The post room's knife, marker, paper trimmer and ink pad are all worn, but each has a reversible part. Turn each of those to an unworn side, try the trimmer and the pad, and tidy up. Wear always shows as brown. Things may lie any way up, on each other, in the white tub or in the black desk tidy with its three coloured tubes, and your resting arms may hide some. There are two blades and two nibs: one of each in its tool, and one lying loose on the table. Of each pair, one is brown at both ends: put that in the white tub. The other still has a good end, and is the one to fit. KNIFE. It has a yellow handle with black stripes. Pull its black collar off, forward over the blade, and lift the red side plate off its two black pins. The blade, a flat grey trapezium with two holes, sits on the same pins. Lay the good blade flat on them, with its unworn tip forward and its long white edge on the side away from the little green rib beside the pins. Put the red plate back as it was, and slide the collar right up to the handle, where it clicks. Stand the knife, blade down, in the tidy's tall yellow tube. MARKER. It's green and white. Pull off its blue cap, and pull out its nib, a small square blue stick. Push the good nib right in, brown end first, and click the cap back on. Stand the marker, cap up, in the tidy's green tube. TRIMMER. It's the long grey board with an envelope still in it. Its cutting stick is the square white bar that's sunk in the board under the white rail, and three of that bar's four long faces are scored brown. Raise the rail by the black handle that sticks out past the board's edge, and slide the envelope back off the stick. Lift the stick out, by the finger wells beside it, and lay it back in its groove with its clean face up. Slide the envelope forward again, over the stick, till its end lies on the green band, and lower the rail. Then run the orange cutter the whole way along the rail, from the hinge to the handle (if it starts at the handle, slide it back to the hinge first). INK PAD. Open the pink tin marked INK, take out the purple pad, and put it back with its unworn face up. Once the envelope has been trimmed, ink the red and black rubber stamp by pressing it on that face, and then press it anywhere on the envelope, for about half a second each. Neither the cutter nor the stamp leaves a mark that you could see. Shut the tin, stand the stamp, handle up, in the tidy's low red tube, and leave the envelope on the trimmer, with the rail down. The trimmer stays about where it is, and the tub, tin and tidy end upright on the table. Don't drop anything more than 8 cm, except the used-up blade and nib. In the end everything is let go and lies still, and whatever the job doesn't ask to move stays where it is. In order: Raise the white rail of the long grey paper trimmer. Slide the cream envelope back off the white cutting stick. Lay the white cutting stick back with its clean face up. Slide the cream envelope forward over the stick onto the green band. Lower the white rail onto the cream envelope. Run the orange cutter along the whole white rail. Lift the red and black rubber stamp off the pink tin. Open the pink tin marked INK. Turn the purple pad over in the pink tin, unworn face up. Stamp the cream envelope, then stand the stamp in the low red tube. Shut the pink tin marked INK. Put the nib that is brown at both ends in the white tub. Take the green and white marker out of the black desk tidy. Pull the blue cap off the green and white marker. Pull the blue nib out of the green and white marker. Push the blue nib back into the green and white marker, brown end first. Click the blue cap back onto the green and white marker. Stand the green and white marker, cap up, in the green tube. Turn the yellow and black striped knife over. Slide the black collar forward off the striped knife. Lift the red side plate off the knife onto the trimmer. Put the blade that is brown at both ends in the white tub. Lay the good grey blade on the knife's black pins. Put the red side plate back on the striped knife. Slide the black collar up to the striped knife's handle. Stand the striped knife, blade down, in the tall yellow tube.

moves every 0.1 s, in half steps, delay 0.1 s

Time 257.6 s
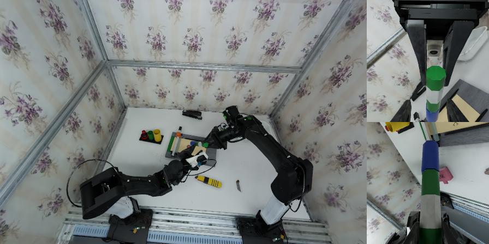C549 R525664356424564497558566453024 L520665353560500580562564454043

L480524484495498509500
L483526488495498509500
L485526491495498509500
L487528495495498511500
L490528497495498511500
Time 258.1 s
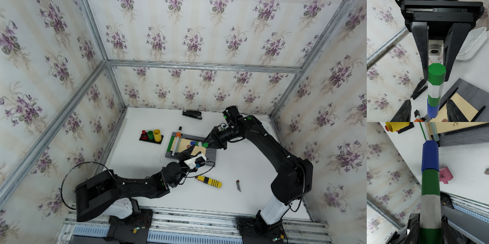C549 R525664356424564497558566453024 L518664351560499580562563454043

L492528497497498508500
L492528497497498508500
L492528497497498508500
L494520499497498506500
L498512500
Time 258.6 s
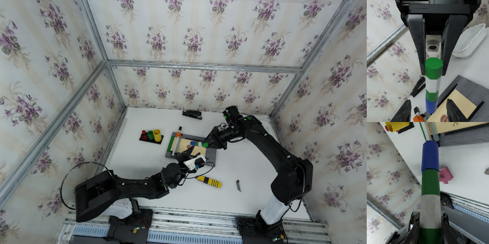C549 R525664356424564497558566453024 L517666350559502580561564454043

L500508500
L500506500
hold
hold
R510508495514492499490
R517516490526484496490
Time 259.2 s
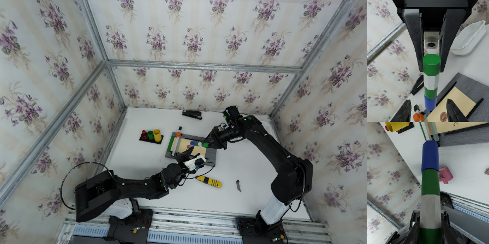C549 R525664356424564497558566453024 L517667350559503581560565453043

R525522486539476492490
R531518485549472491490
R535508489558470493490
R535508493562468492490
R536512497562468492490
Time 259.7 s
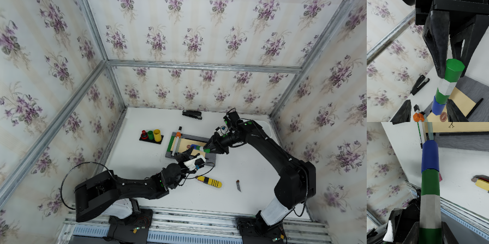C549 R528670352426568496566570474024 L517667350559503581560565453043

R536518499562470492490
R536518499561470490490
R536516499561470490490
R536514503563468490490 L504504502491512507500
R536514503562470492490 L508508503481522514500
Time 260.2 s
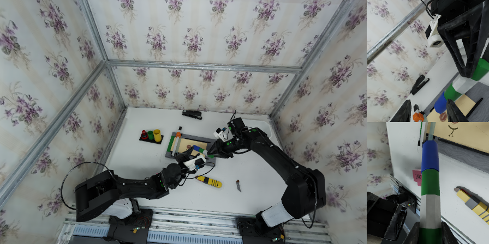C549 R533675348429571502570571508024 L517668350559504581560565453043

R536516503561470490490 L512508503474530519500
R536516501561470490490 L518498502470536519500
R534514501561468490490 L524504496468540521500
R534514503561468490490 L523516490464544524500
R534514503561468490490 L521522486462544526500
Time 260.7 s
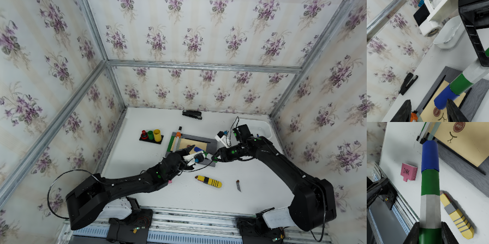C549 R539680345431572509568561541024 L517670353568523569545562436043

R534516503561470490490 L521520484462544526500
R534516501561470490490 L521520484464546526500
R532516501561468490490 L518526482464546526500
R532514503561468490490 L514528481464546526500
R532514503561468490490 L512524479464546526500
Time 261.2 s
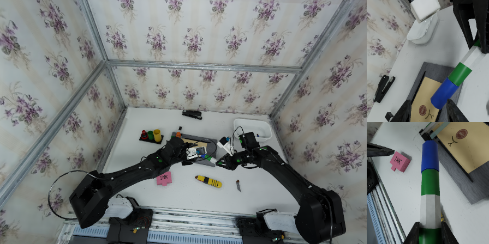C549 R545685342431571516560542568024 L520674354575547546521549416043

R530514501561468490490 L512518479464546524500
R530514499562468492490 L510516479464546524500
R518506502548476493490 L504510476473536517500
R516502504544478496490 L500508474475534514500
R512500503540478498490 L498508474477532512500
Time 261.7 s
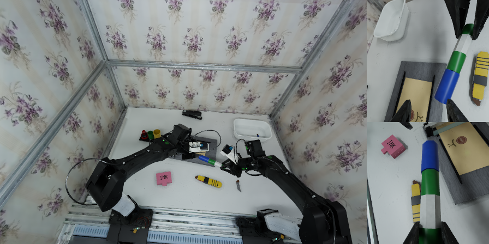C549 R550690340432569524548517586024 L523679355574565519496532405043

R516504498538480498490 L502502484479530510500
R512500499530484499490 L501498486483524508500
R504492502522488502490 L498500482479528510500
R500488504516492502490 L500500484473532513500
R500490504510496503490 L501498488477528508500
